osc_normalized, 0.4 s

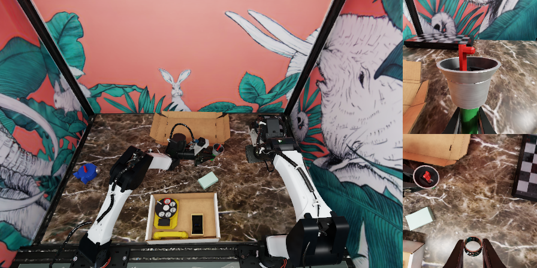R 330 -270 193, 49 8 -87, 17 -99 1, 20. L 424 -122 45, 6 -98 -18, -100 -6 1, 21. Camera -126 -58 870, 64 -1 -77, -1 -100 0

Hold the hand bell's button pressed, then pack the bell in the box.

[0.000, 0.000, 0.000, 0.000, 0.000, 0.000, 0.66, 0.007, -0.002, -0.001, 0.007, -0.001, 0.008, 1.00]
